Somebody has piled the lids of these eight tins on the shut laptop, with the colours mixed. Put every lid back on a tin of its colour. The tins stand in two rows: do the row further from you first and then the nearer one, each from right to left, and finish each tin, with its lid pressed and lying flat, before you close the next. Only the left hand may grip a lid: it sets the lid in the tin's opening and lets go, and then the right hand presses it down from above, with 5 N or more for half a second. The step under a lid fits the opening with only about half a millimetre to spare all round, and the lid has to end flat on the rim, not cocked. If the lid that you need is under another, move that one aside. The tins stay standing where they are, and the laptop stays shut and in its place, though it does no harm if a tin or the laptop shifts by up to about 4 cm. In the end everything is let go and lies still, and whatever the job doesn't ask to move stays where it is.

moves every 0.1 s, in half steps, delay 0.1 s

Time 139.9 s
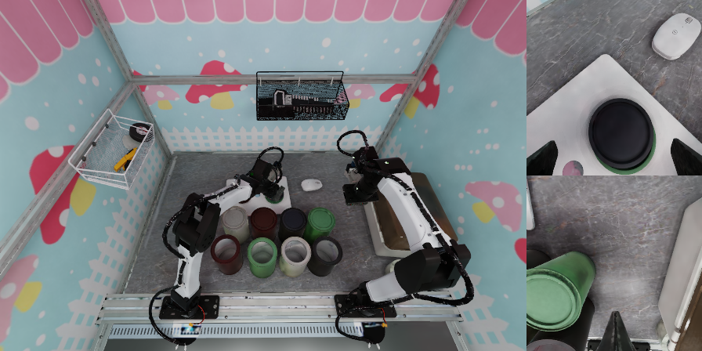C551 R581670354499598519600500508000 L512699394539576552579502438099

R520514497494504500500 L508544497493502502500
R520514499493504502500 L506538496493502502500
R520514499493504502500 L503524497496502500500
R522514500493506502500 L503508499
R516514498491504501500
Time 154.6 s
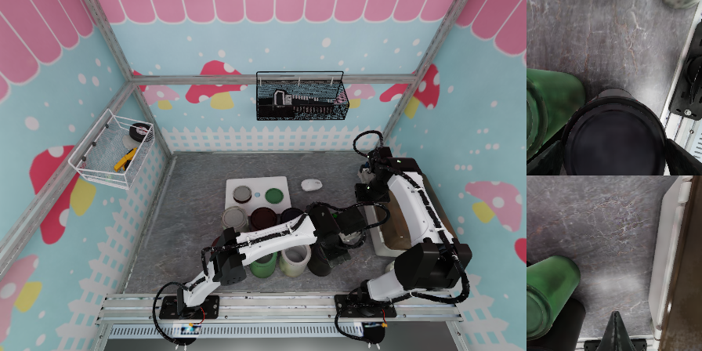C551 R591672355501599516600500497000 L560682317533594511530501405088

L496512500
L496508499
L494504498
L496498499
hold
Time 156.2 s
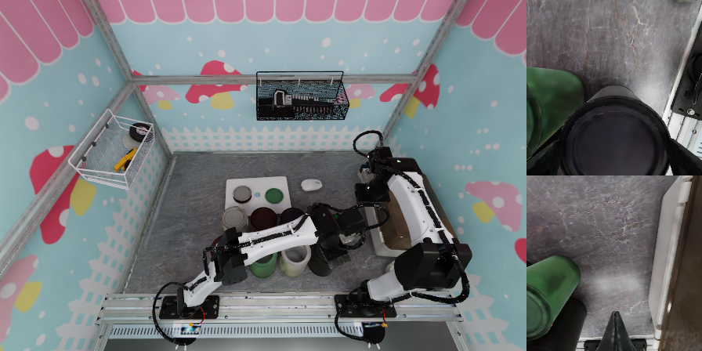C551 R591672355501599516600500497000 L559684317531595511530501405095

L497492501
R500504500 L498474499502500494500
L498456499502500490500
L500430500504500484500
L500402500507500477500
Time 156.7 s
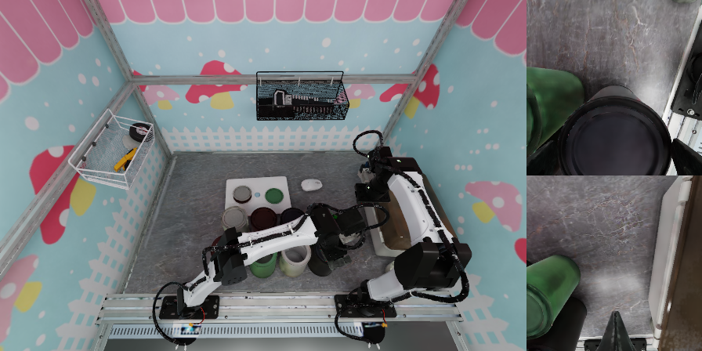C551 R591672355501599516600500497000 L559684317531595511530501405099

L504398512509498471500
L511398528512494464500
L495414545513490466500
L479438560511484472500
L463454574509480478500
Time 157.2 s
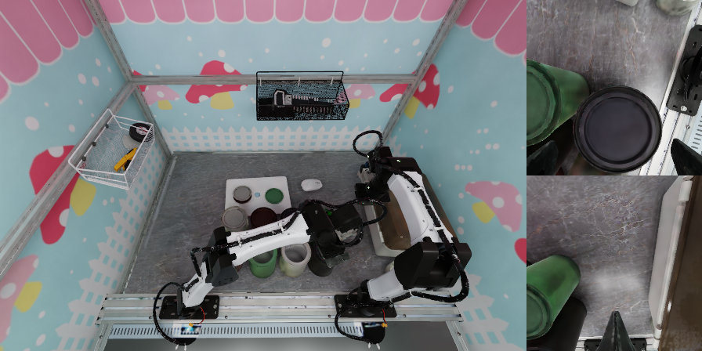C551 R591672355501599516600500497000 L556677318536592513532501405099

L460456577509480478500
L460452575511480476500
L459448572511480476500
R491500490502496501500 L461446573513480477500
R483502483502490501500 L459448572513480477500
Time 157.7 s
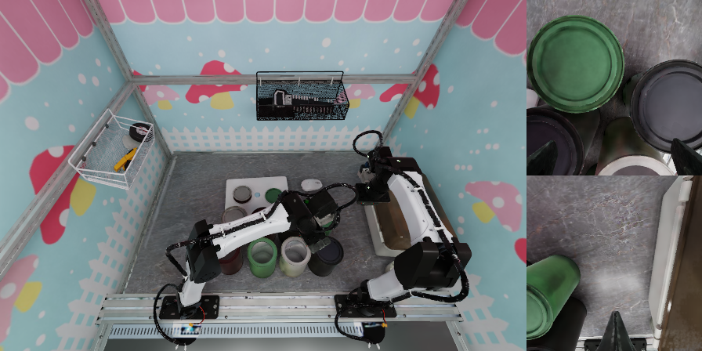C551 R591672355501599516600500497000 L543678330535592518544501410099

R467502464502480501500 L457450573514480480500
R453502445504472501500 L454452574514480480500
R444498435506466502500 L456452575514480480500
R442498434507464503500 L455452577516480481500
R441502436506462502500 L456452575515482482500
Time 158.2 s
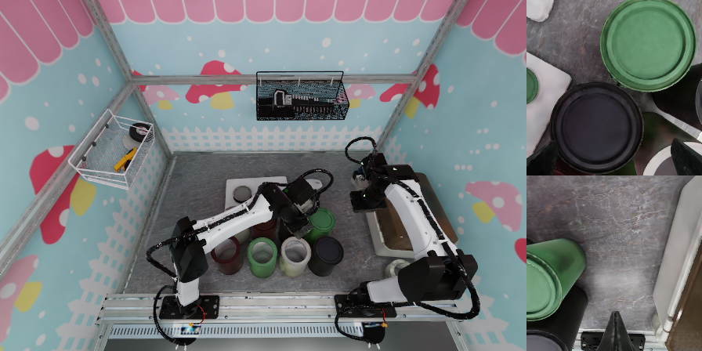C551 R585672347499599516600500510000 L530678341533591524556501417099

R441506436503462503500 L456454575515482482500
R441508436503462503500 L453454576515482482500
R444508435503464503500 L453456576515482482500
R442508433503464503500 L453456576517482483500
R444506433501466503500 L456456575518484481500
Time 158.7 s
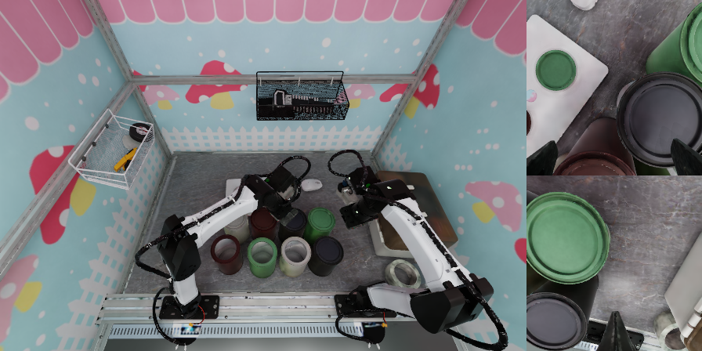C551 R573673335494598518594500534000 L517679354530591530567502426099

R446512434499466502500 L456458575518484481500
R449516433497468501500 L456458575518484481500
R454528435494472498500 L457458578517484483500
R457536438491474495500 L458460576519484484500
R471542452488482491500 L457462578519484484500
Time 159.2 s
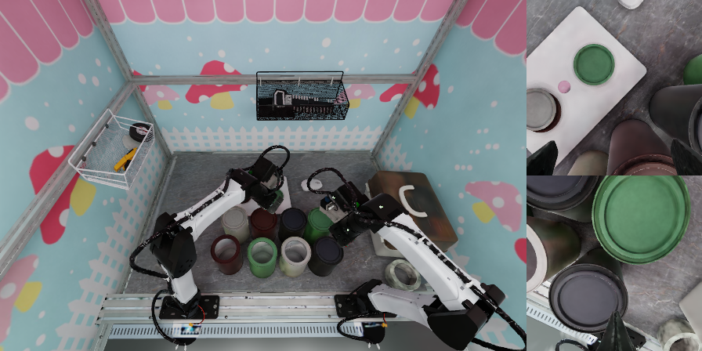C551 R561674323489598515582500557000 L505680366527589536576503435099

R481546465487488490500 L457468578518484486500
R492540482490494492500 L456468580518484486500
R496534488492496493500 L456472580518484486500
R498528495 L456480581516484487500
R500528496 L457488584515484489500
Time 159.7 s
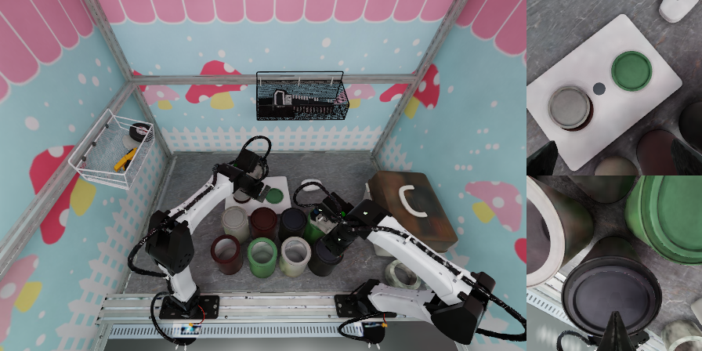C551 R557681317493600507577501564000 L492679378525587543584503446099

R506530490496500494500 L458494587515486489500
R511532483491500490500 L460494592518486488500
R514530480487500489500 L465496591522486487500
R520534476484500485500 L468498593524488488500
R519532478486500486500 L478516579524490488500
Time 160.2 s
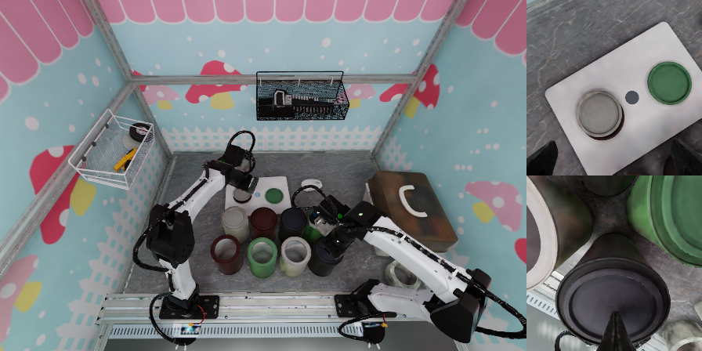C551 R558684316495600504577501564000 L482683388521586546590502456099

R517530479487500489500 L483536566521492491500
R517530479487500489500 L491548546516496491500
R517530479487500489500 L497546535514498492500
R517532479487500489500 L501538530514500492500
R517530479487500489500 L503530527514500492500
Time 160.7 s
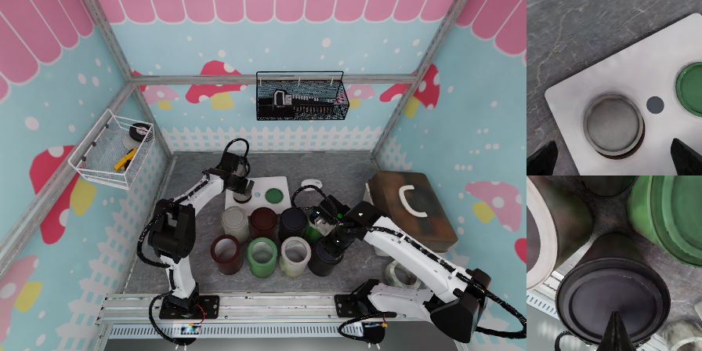C551 R558684316495600504577501564000 L476697393520585549592501461099

R511522487492500493500 L503522525513500494500
R504512495499500497500 L503518525511500494500
R500496500502500501500 L502512522508500495500
R496484505506500502500 L501508520506500496500
R496482505506500502500 L501500520506500496500
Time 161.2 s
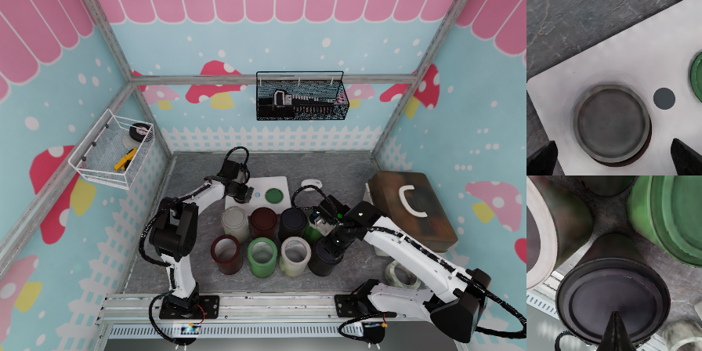C551 R557683316495600505577501564000 L476705391519586547592501461099

R496474505509500505500 L502492522508500495500
R500474500509500505500 L501490524508500495500
R501474496509500505500 L503488525510500495500
R503474497509500505500 L503486525510500495500
R503474497510500506500 L503486525510500495500
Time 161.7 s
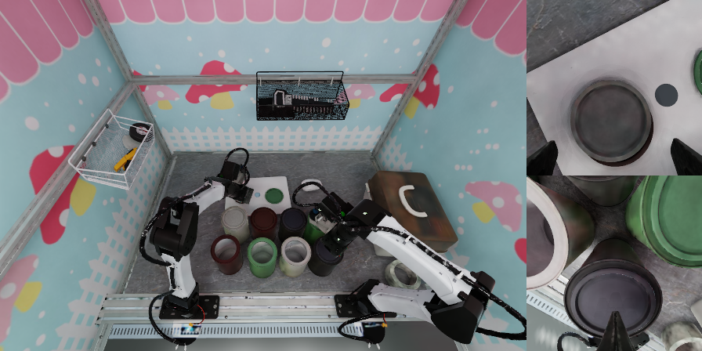C551 R557680317492599508577501564000 L475706390519586547592501460099

R501476496510500508500 L504488523508500495500
R503476497510500508500 L504490519508500497500
R501478496510500508500 L504492512
R501482498509500505500 L503492508
R501488498505500504500 L502492505
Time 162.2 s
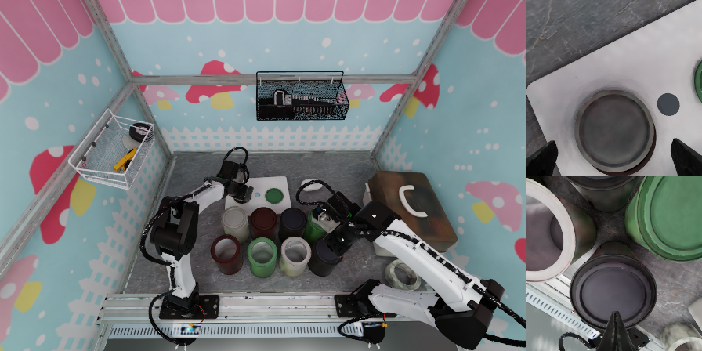C551 R557676317488599512577501564000 L476705393521584550592501461099

R501492498 L501494503
R501494498 L501496503
R501494498 L501496503
R501494498 L501496503
R501494498 L501496503
R501496498
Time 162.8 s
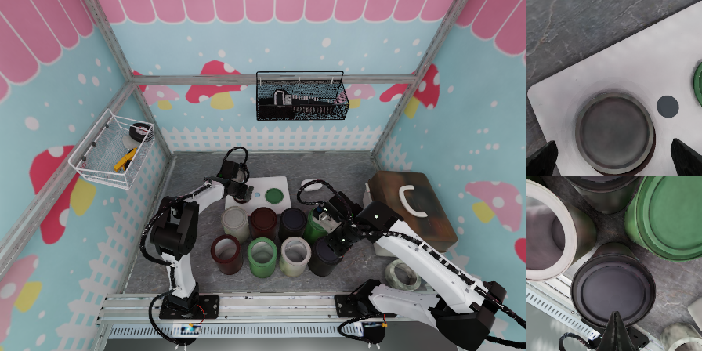C551 R557675317487598513577501564000 L476705393521584550592501461099

hold
hold
hold
hold
R505500493504500501500 L502508501
R511498487507500505500 L502516505497500501500
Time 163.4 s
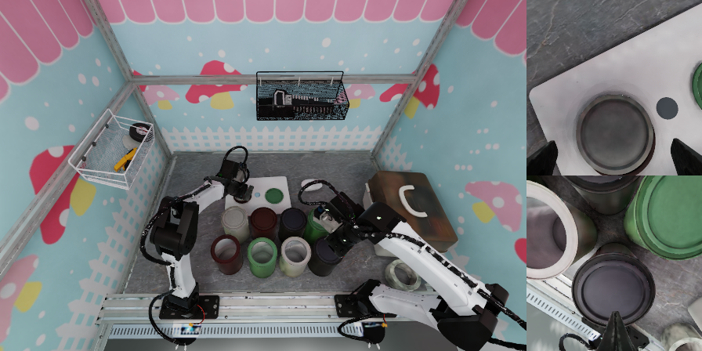C551 R557675317487598514577501564000 L476704394521583551592501461099

R523498475513500510500 L505526508495500502500
R530504467515500512500 L506530511
R527508470513500510500 L505526508495500502500
R519508478510500508500 L505520504
R515510484507500505500 L505512504
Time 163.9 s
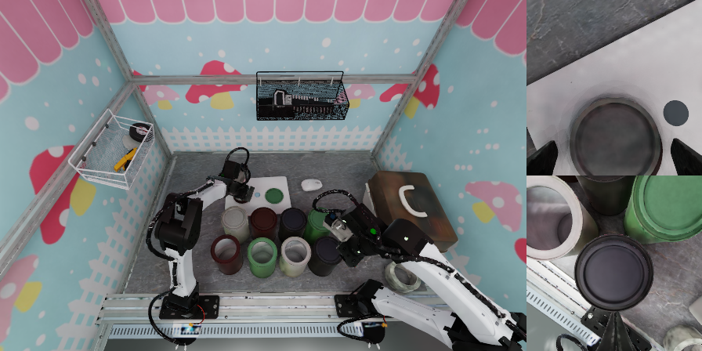C551 R561672311478594525576501564000 L476709395520585548592500461099

R513512488505500504500 L504510500
R513514490506500502500 L504510501499500502500
R511512489506500502500 L504512501
R511512489504500501500 L504514501497500501500
R511510489503500503500 L504512500
